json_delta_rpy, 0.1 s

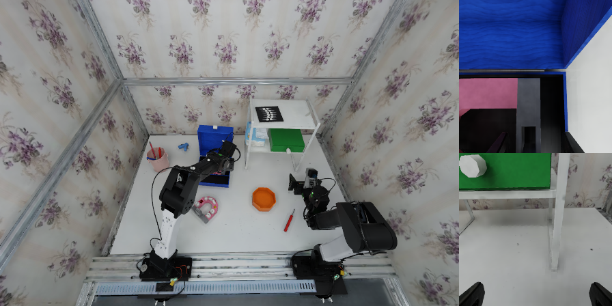R 363 -299 114, 98 1 -18, 0 -100 -4, 93. L 477 71 54, 55 -6 -83, -11 -99 0, 45. Camera -119 65 882, 63 -2 -77, -1 -100 1

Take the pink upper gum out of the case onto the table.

{"left": {"grip": 0.50}}
